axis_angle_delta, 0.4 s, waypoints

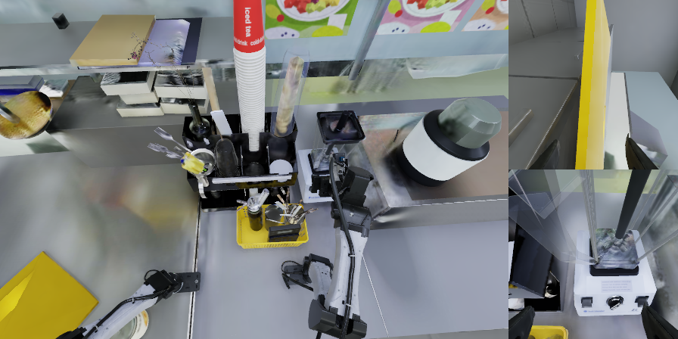R 278 -322 318, 83 -2 -56, -2 -100 1, 92. L -289 689 26, 14 97 -18, 5 17 98, 56. Camera -85 -48 974, 53 -3 -85, -6 -100 -1

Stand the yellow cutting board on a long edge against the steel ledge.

right position: 0.0 0.0 0.0; rotation: 0.53 -0.77 -0.35 0.1
left position: 1.2 -0.1 -1.5; rotation: -0.21 -0.73 -0.65 3.7; gripper: 5.5
